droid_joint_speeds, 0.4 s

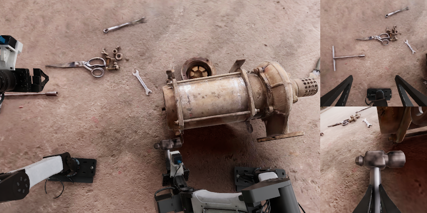R joints 104 110 56 -22 51 90, 46 -18 29, 72 32 -61, 23 -95 -23, 14. L joints 13 78 97 -84 6 12, 275 427 296, 42 -1 -91, -1 -100 0, 95. Camera 56 -3 882, 24 4 -97, 5 -100 -3

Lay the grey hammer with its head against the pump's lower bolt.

[0.11, -0.38, -0.48, -0.01, 0.04, 0.12, 1.00, 0.00, 0.00, 0.00, 0.00, 0.00, 0.00, 0.00]
